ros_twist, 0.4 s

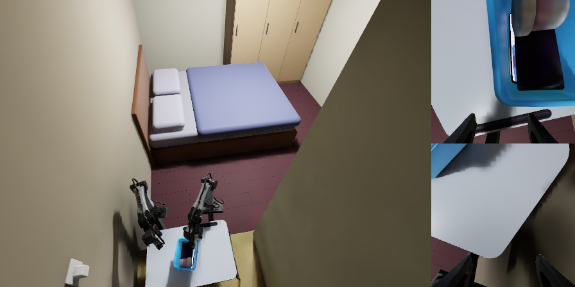R 269 -161 173, 23 -1 -97, 61 -78 16, 71. L 271 119 161, 25 -1 -97, -21 -98 -4, 56. Camera 714 210 1604, -67 6 -74, 9 100 0

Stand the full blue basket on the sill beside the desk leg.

right_twist: {linear: {x: -0.086, y: -0.182, z: -0.003}, angular: {x: 0.28, y: -0.10, z: -0.75}}
right_gripper: {position: 0.072}
left_twist: {linear: {x: 0.080, y: -0.221, z: -0.019}, angular: {x: 0.15, y: 0.11, z: -0.01}}
left_gripper: {position: 0.038}
